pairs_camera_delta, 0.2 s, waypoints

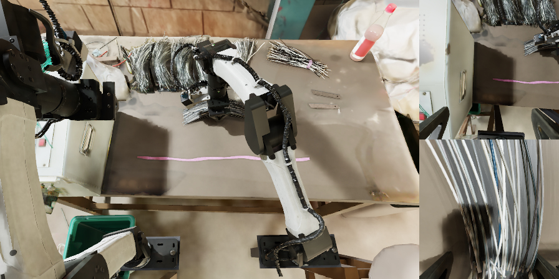R 24 -107 824, 1 46 89, -16 -88 45, 86. L -238 -68 477, -2 -3 100, 100 -2 2, 94. Camera 715, 0 -43 -90

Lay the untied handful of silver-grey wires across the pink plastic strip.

R: position x=-2 y=+0 z=+11 rotation rx=+0.8 ry=+0.5 rz=+1.4 grip=-1
